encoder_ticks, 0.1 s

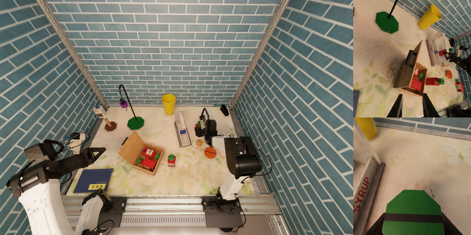R joints 5 105 48 21 -8 -6, 463 -241 61, 79 21 -58, 25 -97 0, 68. L joints 36 45 61 -78 49 9, 186 284 270, 70 -42 -57, -1 -81 58, 27. Camera -58 -60 801, 64 -1 -77, -1 -100 1
2109,3243,2597,2283,1960,1980,68,2463,2557,2743,1160,2606,2150,27

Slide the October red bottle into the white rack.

2117,3267,2607,2305,1972,1995,68,2463,2557,2743,1160,2606,2150,26
